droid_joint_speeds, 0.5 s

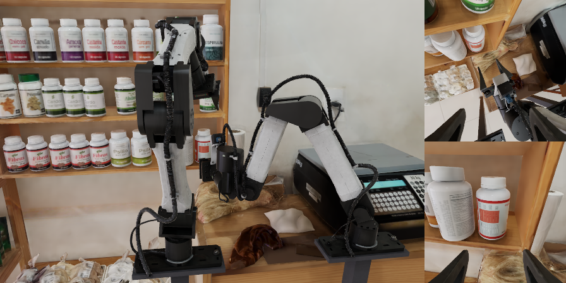R joints 64 122 48 75 58 -3, 327 111 239, 99 11 1, 11 -99 3, 63. L joints -11 70 95 -82 12 1, 243 146 432, 47 -31 -83, -31 -94 17, 75. Camera -610 228 604, 95 -12 -30, -12 -99 0

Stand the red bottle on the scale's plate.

[0.00, -0.01, 0.00, -0.03, 0.01, 0.02, 0.33, 0.00, 0.00, -0.01, 0.00, 0.00, 0.00, 0.21]
